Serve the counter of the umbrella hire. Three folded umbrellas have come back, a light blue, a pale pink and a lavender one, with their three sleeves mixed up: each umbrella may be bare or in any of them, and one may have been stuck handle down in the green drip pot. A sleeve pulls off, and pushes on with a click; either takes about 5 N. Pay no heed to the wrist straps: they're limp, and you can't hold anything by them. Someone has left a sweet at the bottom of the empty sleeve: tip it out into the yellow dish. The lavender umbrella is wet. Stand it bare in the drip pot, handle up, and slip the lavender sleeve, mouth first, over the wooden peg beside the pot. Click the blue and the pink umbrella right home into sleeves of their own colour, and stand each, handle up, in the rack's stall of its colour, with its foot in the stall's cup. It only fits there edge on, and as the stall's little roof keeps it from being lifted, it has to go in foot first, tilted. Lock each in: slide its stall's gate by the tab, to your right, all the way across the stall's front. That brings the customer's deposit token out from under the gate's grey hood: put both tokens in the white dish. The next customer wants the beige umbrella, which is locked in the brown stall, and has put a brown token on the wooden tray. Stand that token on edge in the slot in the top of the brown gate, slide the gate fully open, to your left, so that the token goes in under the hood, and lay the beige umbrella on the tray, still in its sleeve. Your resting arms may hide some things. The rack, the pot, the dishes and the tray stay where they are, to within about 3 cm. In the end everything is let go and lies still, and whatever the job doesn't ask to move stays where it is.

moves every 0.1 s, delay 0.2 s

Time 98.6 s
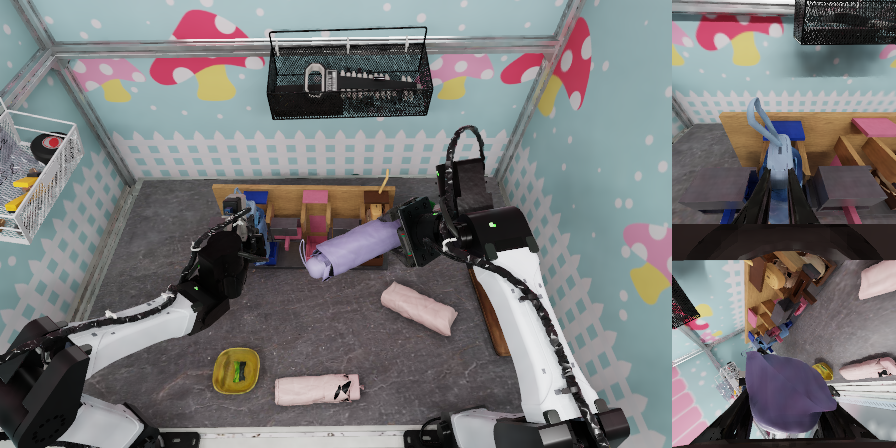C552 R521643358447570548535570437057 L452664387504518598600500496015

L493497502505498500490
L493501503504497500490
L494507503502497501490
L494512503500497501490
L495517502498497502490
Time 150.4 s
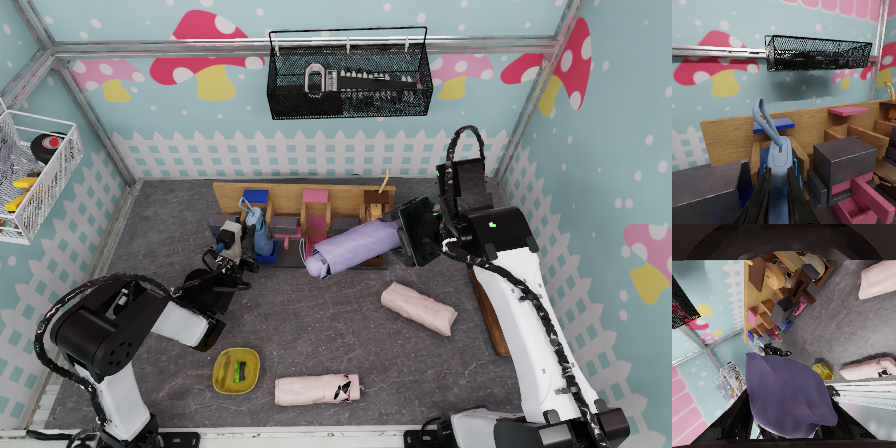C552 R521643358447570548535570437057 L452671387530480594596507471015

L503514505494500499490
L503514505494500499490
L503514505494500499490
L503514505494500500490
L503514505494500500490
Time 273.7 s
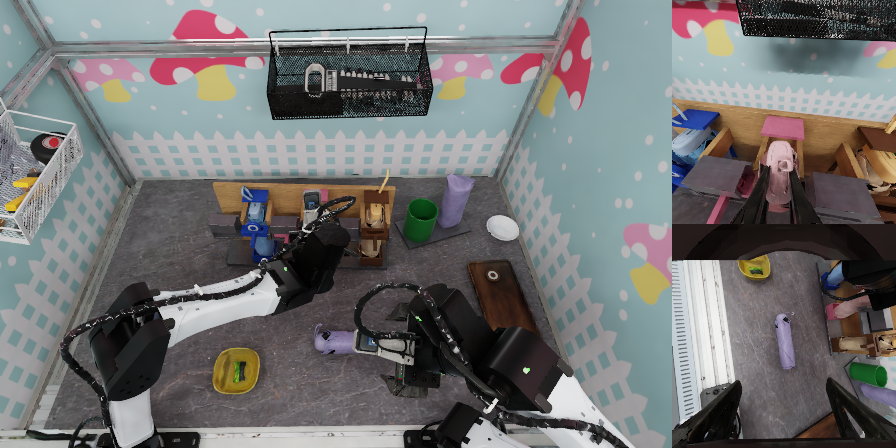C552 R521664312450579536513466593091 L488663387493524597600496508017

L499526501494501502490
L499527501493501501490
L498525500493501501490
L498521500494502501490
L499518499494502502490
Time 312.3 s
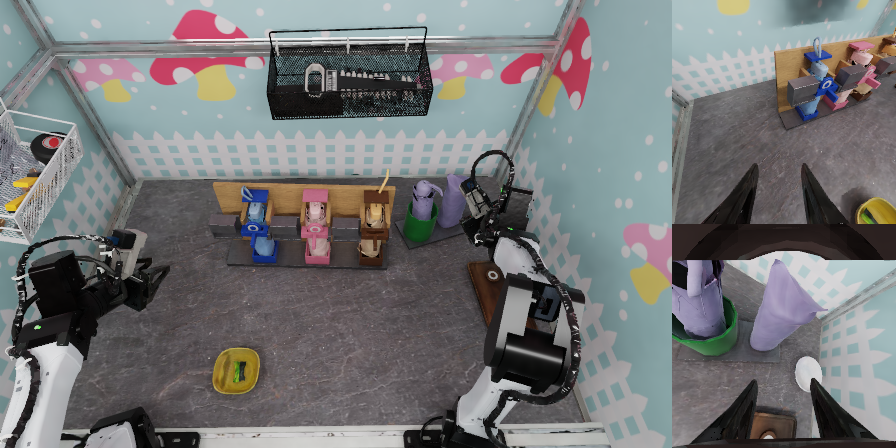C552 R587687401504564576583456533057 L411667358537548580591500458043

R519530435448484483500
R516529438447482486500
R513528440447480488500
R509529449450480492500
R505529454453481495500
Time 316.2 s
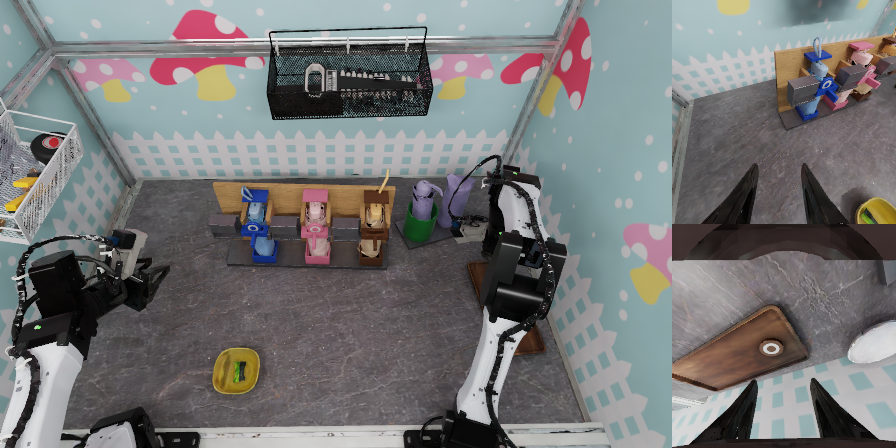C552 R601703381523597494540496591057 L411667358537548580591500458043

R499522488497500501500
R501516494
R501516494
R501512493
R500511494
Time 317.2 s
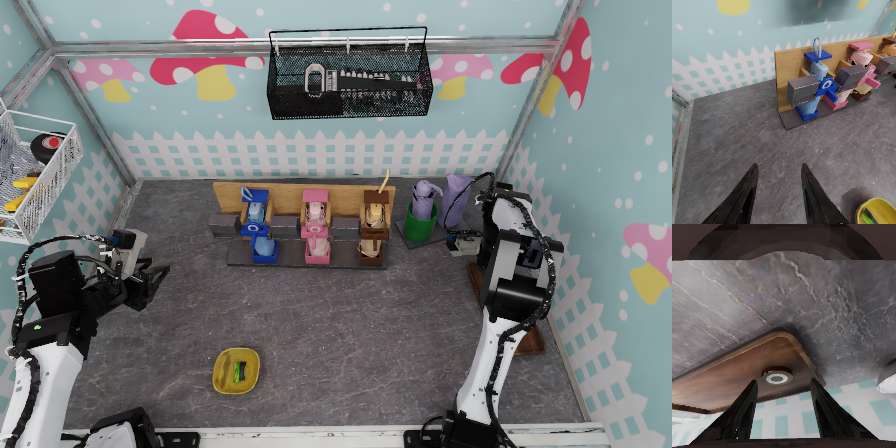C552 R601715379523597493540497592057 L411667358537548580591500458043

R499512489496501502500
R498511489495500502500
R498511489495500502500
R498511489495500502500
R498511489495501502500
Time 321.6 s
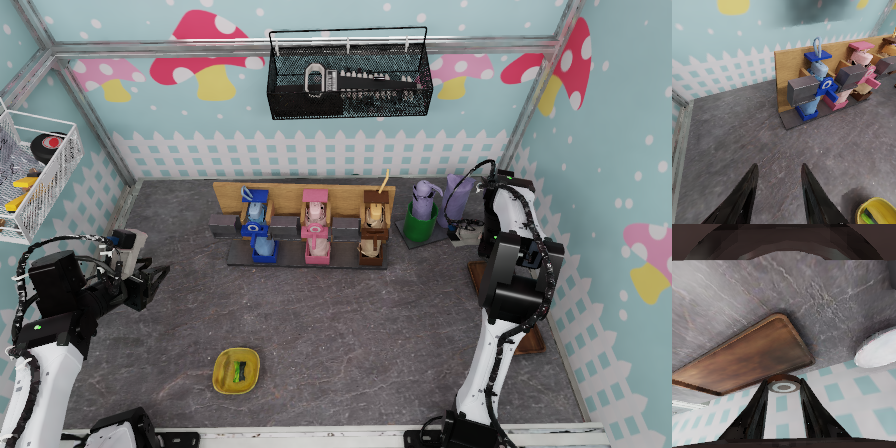C552 R598703380525597496542493590035 L411667358537548580591500458043

R446444513536522497490
R444441516542525500490
R443438512546526505490
R443436510548526510490
R445436505548526516490
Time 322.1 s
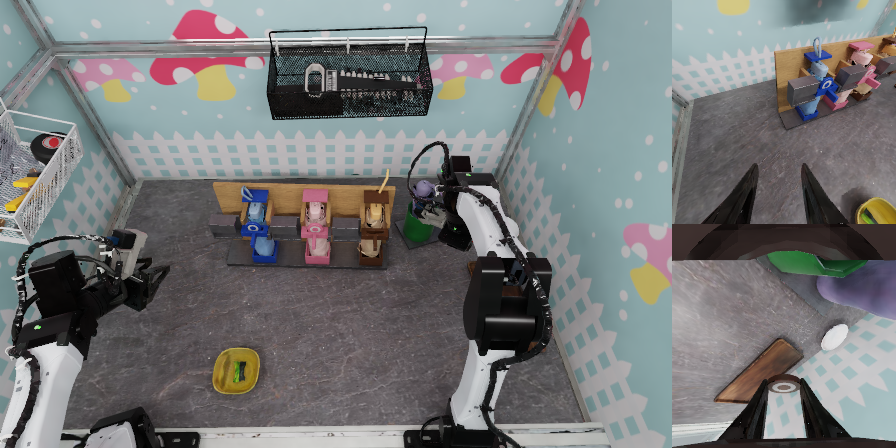C552 R573688384531592522554463576035 L411667358537548580591500458043

R447436502547525520490
R450438496545524526490
R452438493544523530490
R457441489541521533490
R460444488539519534490
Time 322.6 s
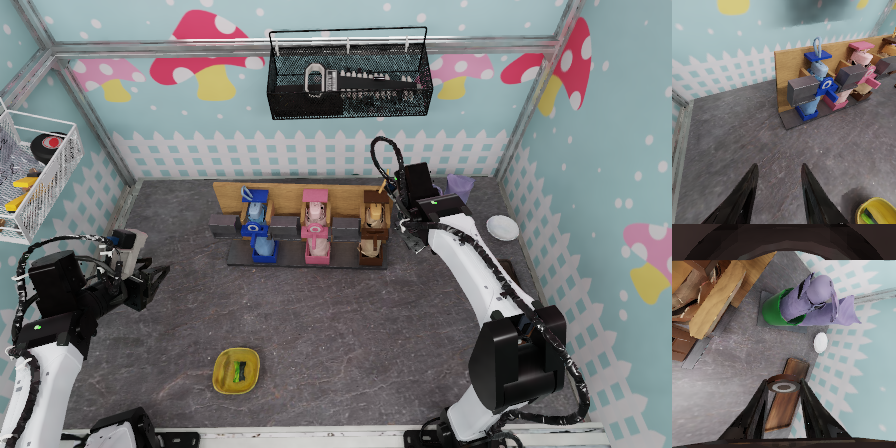C552 R548672381525578557576447539035 L411667358537548580591500458043

R465452488533517533490
R468458489529515532490
R470465489526513531490
R471469487524511531490
R476476498522510529490
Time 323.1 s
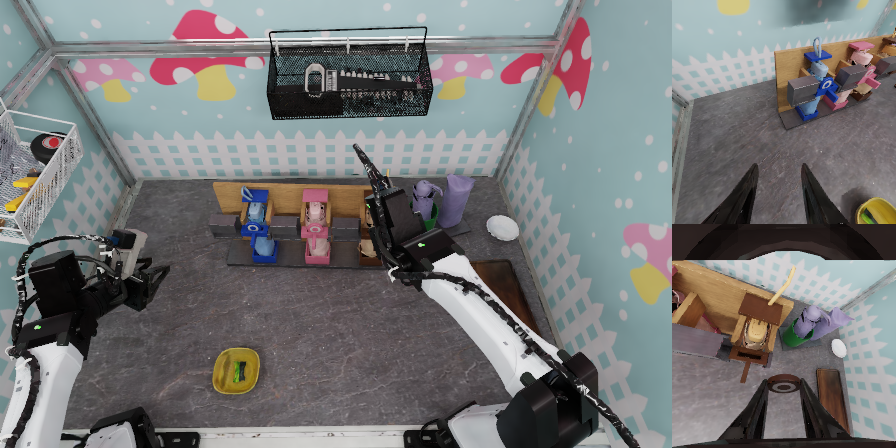C552 R531661375512562578594467512035 L411667358537548580591500458043

R480480511520510528490
R490487526517509521490
R495492534514506515490
R498494530511504511490
R500493523510503509490
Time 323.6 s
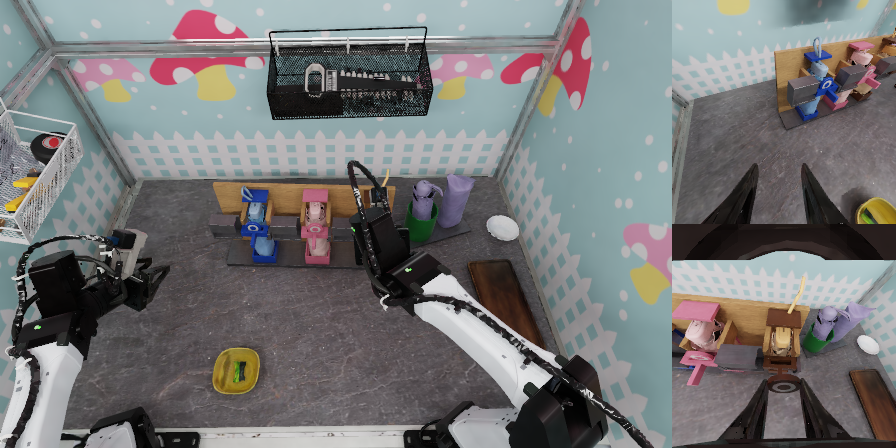C552 R521663375504552585599489501035 L411667358537548580591500458043

R498489514510501508490
R497488511509500508490
R499486509508501507490
R499484508507501506490
R499483506507501506490
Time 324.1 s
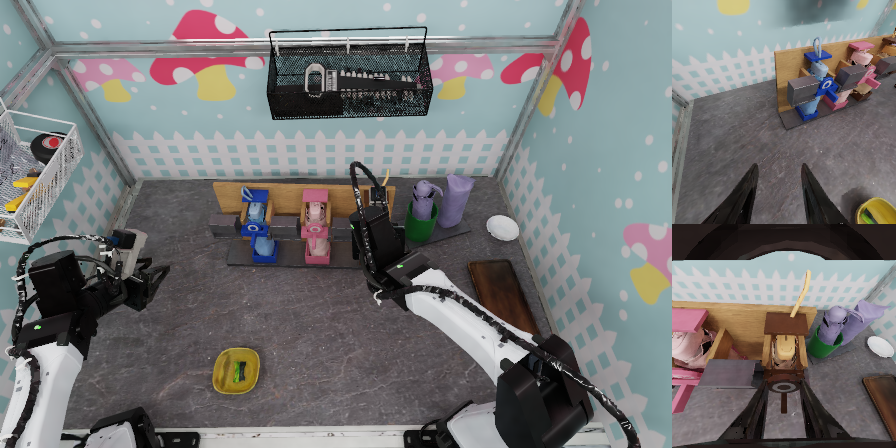C552 R521668381504550587600493499035 L411667358537548580591500458043

R500483505507501505490
R500483504507501505490
R500483504506501505490
R500484504506501505490
R500484504506501505490
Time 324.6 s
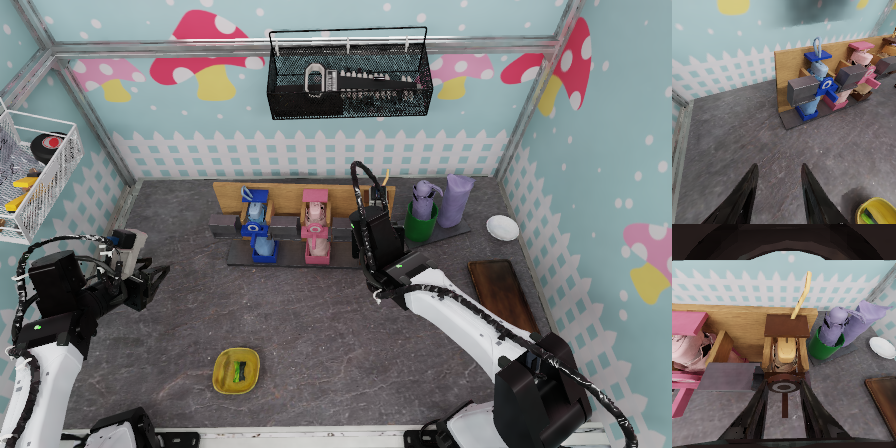C552 R521668381504549587600494499035 L411667358537548580591500458043

R500484504506501505490
R500484504506501505490
R500484504506501505490
R501485503506501505490
R501487502505501504490
R501489500503500503490
R501491499
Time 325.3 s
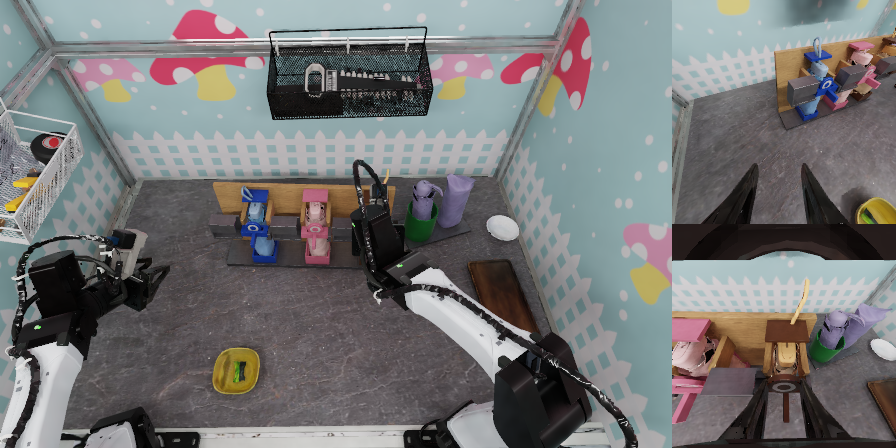C552 R521666383504546588600496498035 L411667358537548580591500458043

R501492499
R501492499
R501492498
R501492498
R501492498
R501492499
R501492499
R501492499
R501493499
R501493499
R502498502
R503503505502501501490
R503509506
R501515507
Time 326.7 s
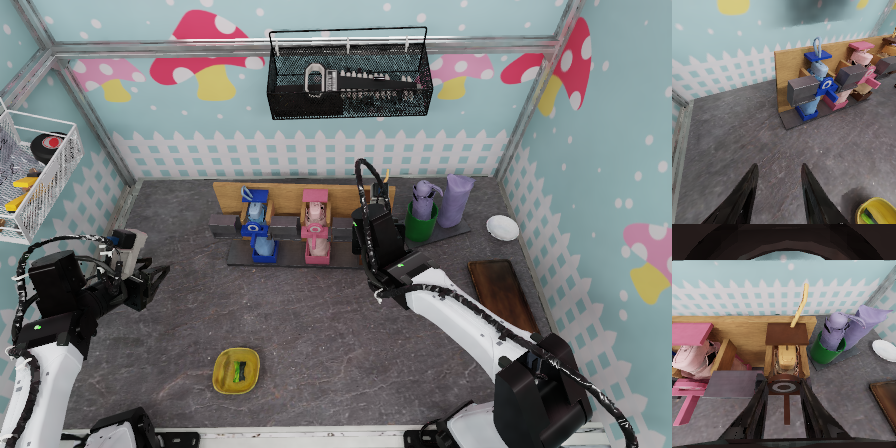C552 R521666383503545589600497498035 L411667358537548580591500458043

R500520506
R499523505
R499523503
R498520503
R498513503
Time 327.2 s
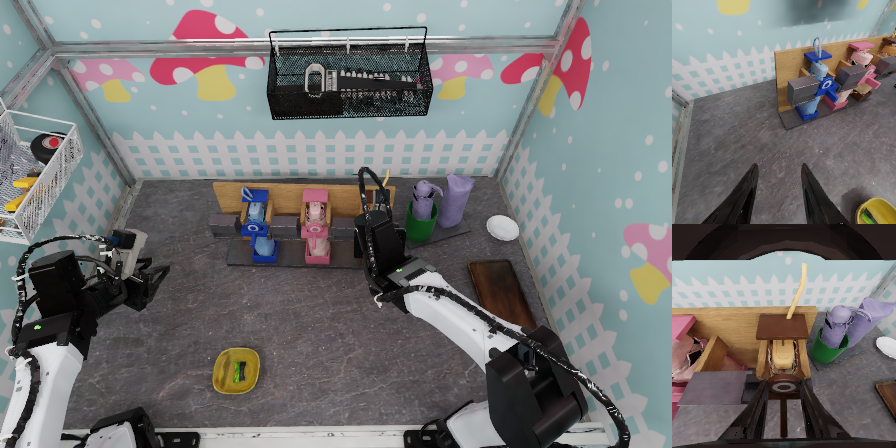C552 R522672384504545589600498497035 L411667358537548580591500458043

R498515502
R499515502
R499512502
R499513503
R499513504
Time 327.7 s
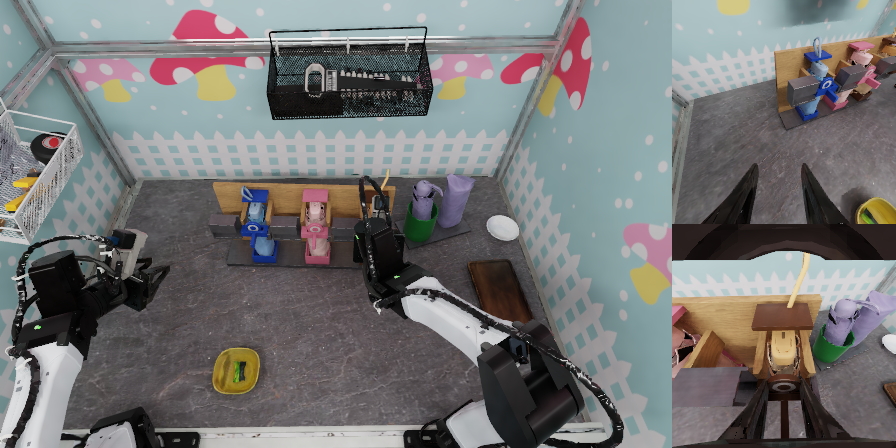C552 R522676385503543590600499497035 L411667358537548580591500458043

R499513506
R499513508
R499511505
R499509503
R499509503
R499509503
R499509503
R499509503
R499509503
R499509503
R499509503
R499509503
R499509503498500499514
R499509503498500499514
R499509503498500499512
R500506502
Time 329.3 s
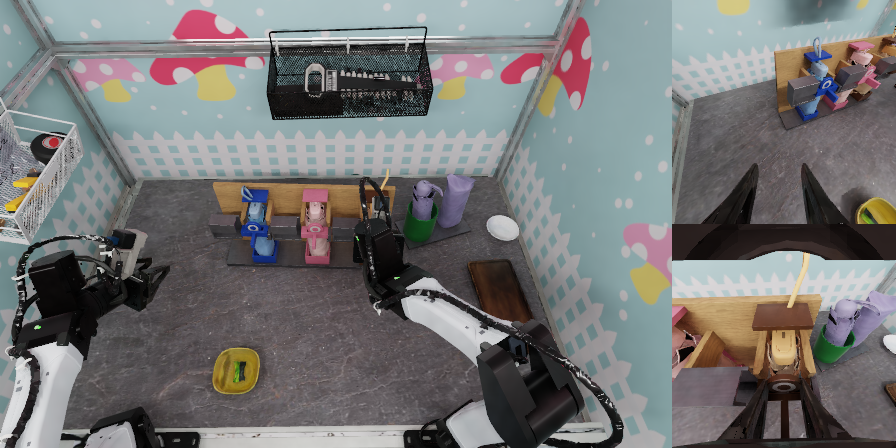C552 R522676385503543590600499497041 L411667358537548580591500458043

R500507501
R500506501
R500495494497500498500
R499484487496500498500
R499484472494500498500
R499485460495500499500
R499491456495500499500
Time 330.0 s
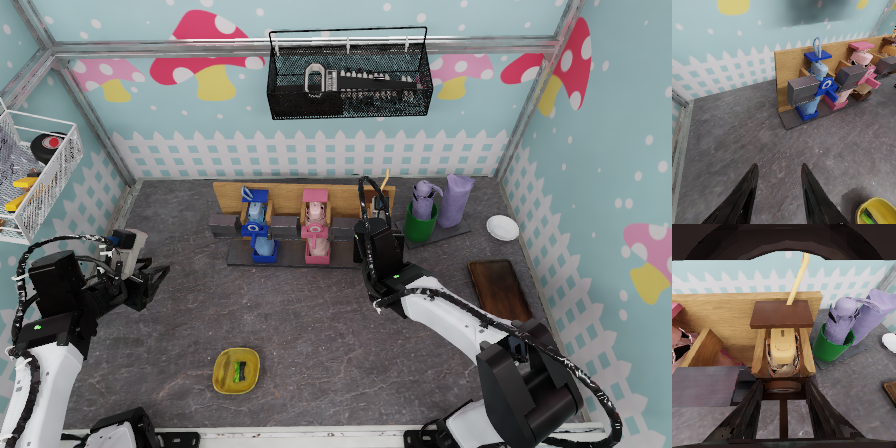C552 R522676384504545589600499497047 L411667358537548580591500458043

R503513465495502498500
R507533476494503496500
R507538485494503496500
R504527498497503497500
R501513509
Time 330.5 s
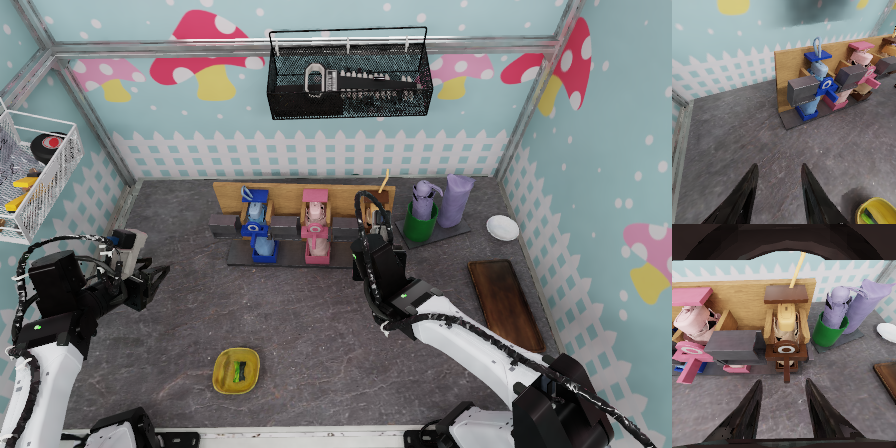C552 R521676371502549587600500498047 L411667358537548580591500458043

R500509514
R501507510
R502504510
R501503510
R501503511
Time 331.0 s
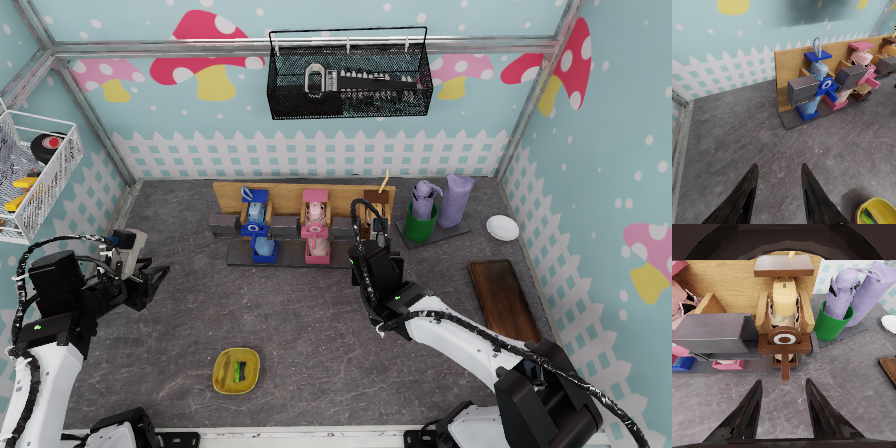C552 R521681373503550587600499497047 L411667358537548580591500458043

R499503511
R498500511
R497497512
R497494511
R497493509
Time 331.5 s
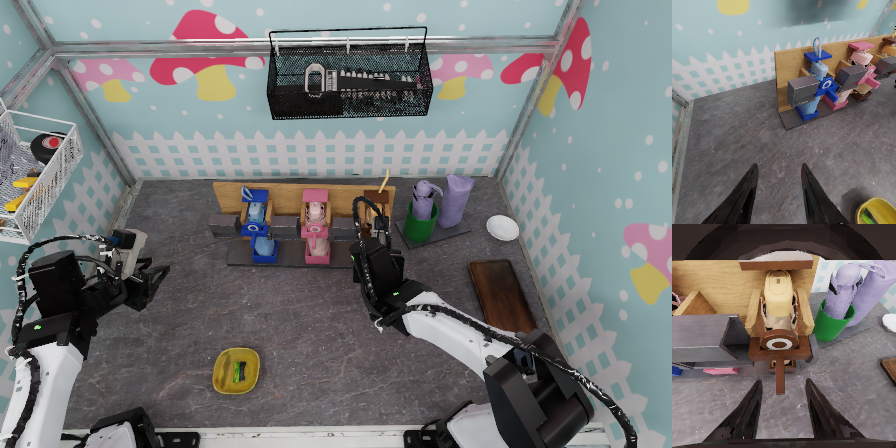C552 R522684376505551586600499495047 L411667358537548580591500458043

R496494506
R496495505
R497495505
R497495504
R497495504
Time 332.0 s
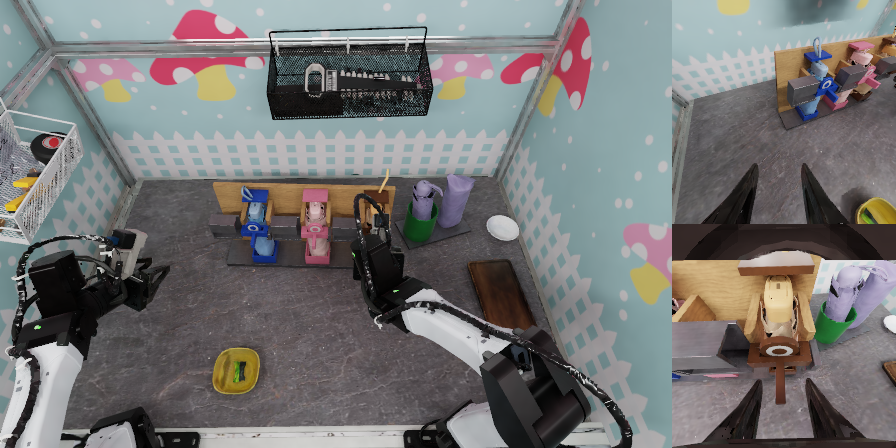C552 R522684377504550586600499496047 L411667358537548580591500458043

R497495504
R497495504
R497495504
R497496504
R498498502
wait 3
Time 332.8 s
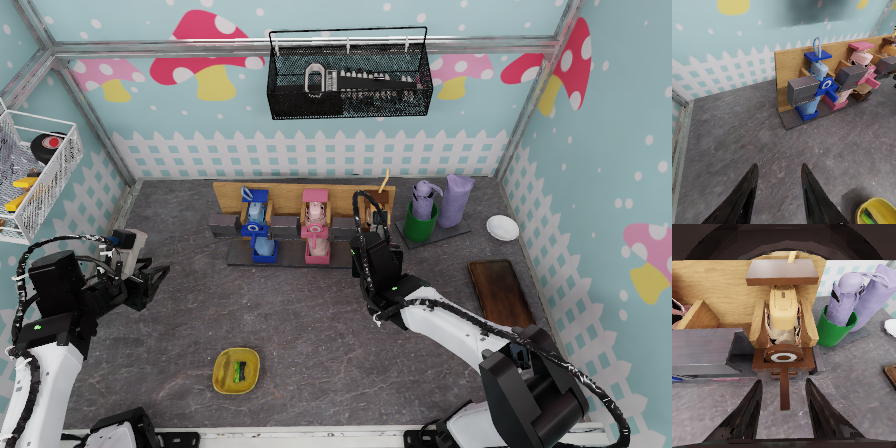C552 R521682378504549587600498496047 L411667358537548580591500458043

R492500500
R484500500
R474500501
R468501499
R467502498
R466502497
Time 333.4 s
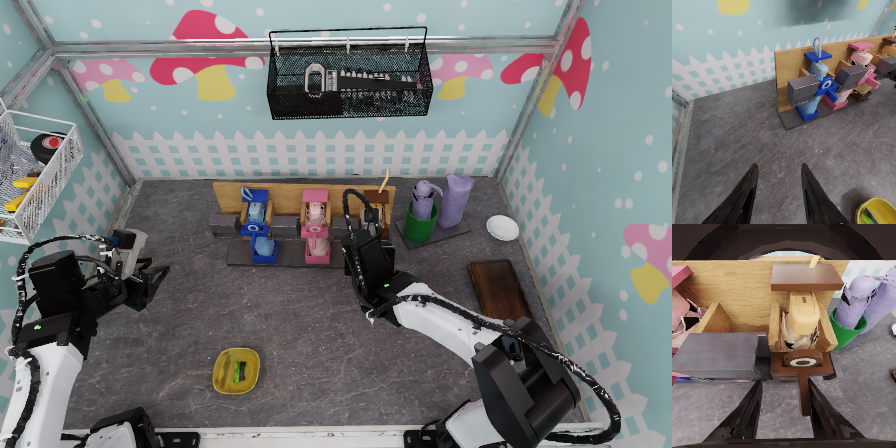C552 R516682379502549587600498498047 L411667358537548580591500458043

R465502497
R465502497
R475501497
R480501498
R492494492
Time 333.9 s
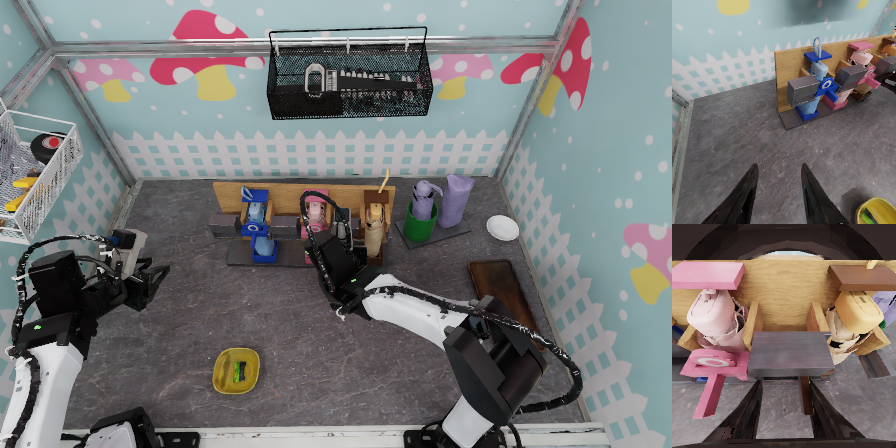C552 R502682380505549587600495497047 L411667358537548580591500458043

R492488486500499504500
R499472471501499504500
R505456457501498503500
R505459463501498504500
R505474476501500503500
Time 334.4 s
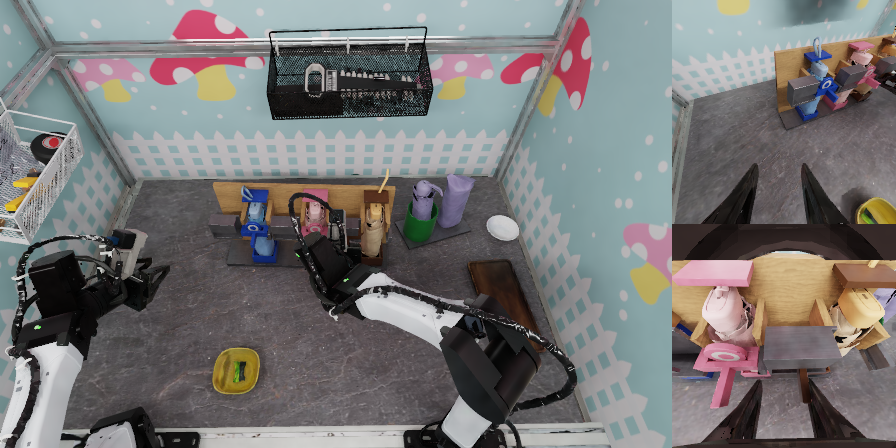C552 R501680376506550586600495496048 L411667358537548580591500458043

R508496490499503499500
R508509494497503496500
R508508496498503497500
R507506497499503497500
R507505497499503498500
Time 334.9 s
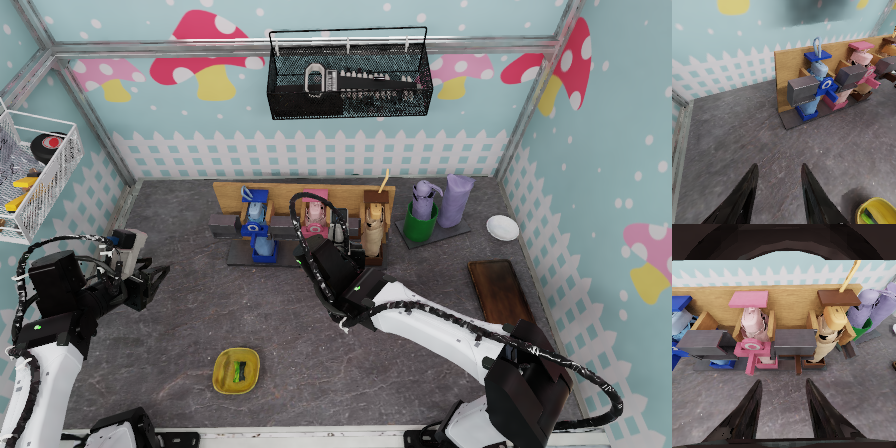C552 R500669369501548588600500499048 L411667358537548580591500458043

R507505497499503498500
R507505497499503498500
R507505497499503498500
R507505497499503498500
R506505498499503498500
R505504498499503498500
R505504498500502498500
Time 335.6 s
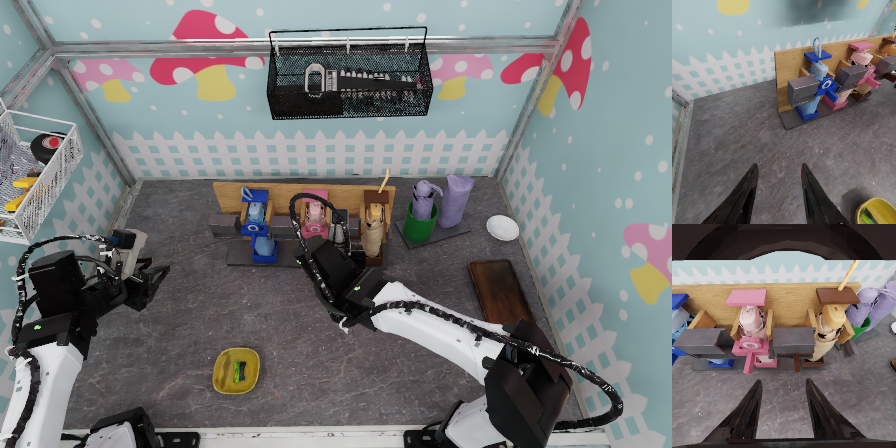C552 R501670369501549587600499499048 L411667358537548580591500458043

R505503498
R504503499
R504503499
R504503499
R504503499
R504503499
R504503498
R503503498
R502503498
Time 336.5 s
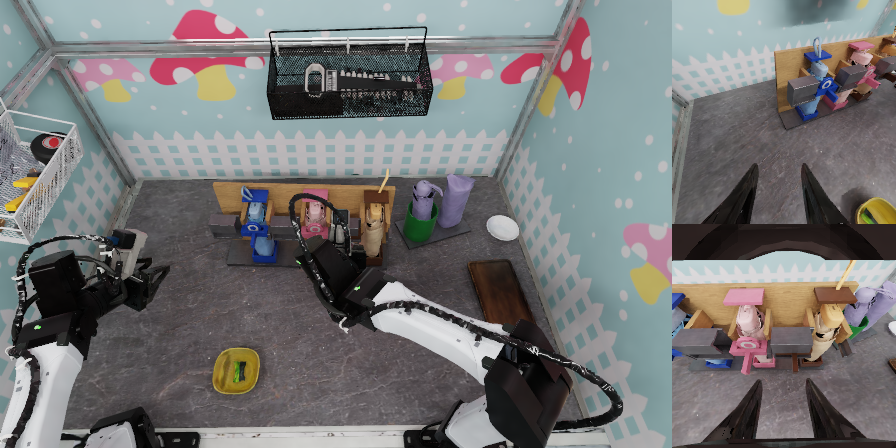C552 R501670369503549587600499497048 L411667358537548580591500458043

R501502498
R501502498
R513498506502500500495
R525494514506500501495
R532490518508499501500
R524484515508498503500
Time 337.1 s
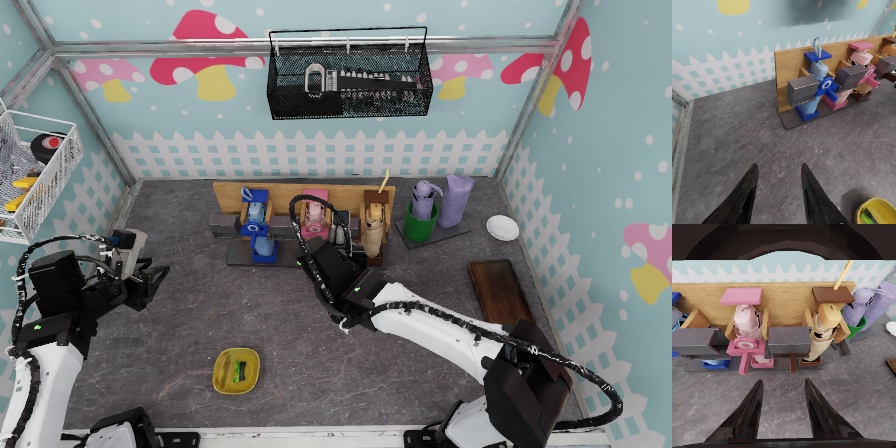C552 R503671370505548588600497496044 L411667358537548580591500458043

R514479512509496503500
R510481509509495502500
R511486507508495501500
R511486507507496501500
R507486506507495501500
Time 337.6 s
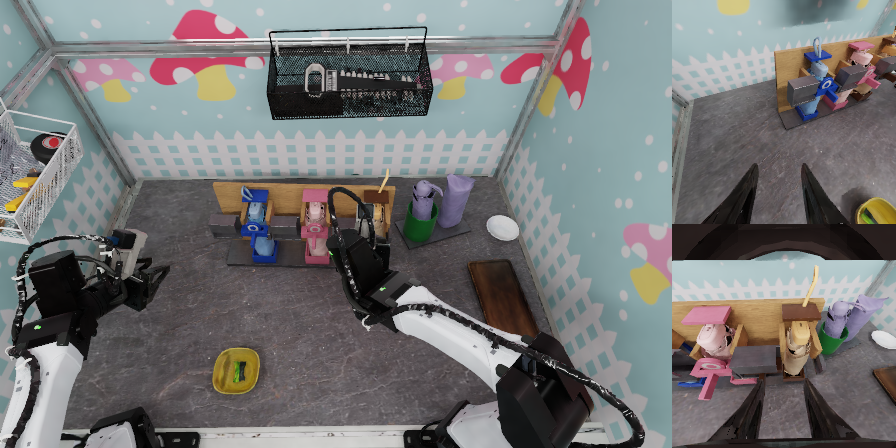C552 R515669375507541591600497493043 L411667358537548580591500458043

R504486504506495502500
R504488503505495501500
R504488503505496502500
R504489503505496501500
R504490502505496501500
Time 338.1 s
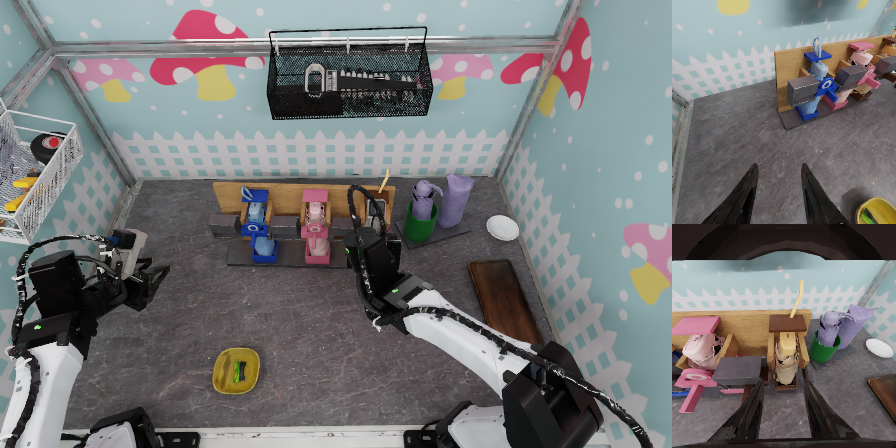C552 R519666377507536593600497494043 L411667358537548580591500458043

R501491501504496502500
R499491500503496502500
R497492500503496502500
R497493500502497502500
R497493499502497502500
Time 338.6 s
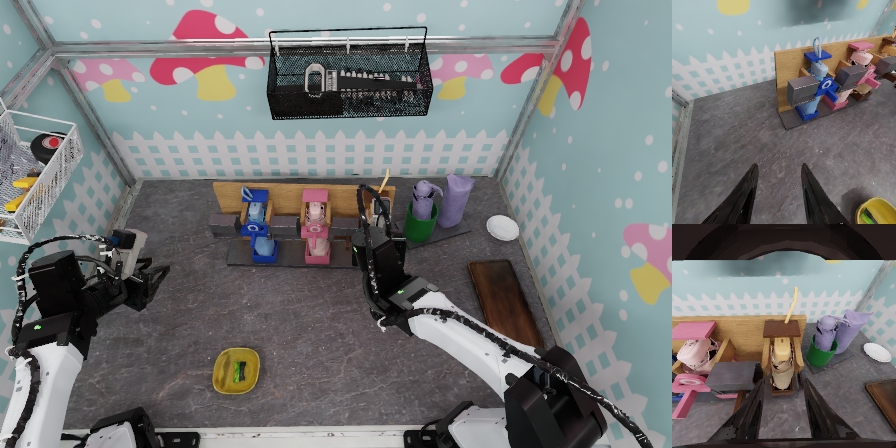C552 R521665378507533594600496494043 L411667358537548580591500458043

R498494499502497502500
R498494499502497502500
R498494499502497502500
R498494499502497502500
R498494499502497502500
R498494500501498502500
R498496500
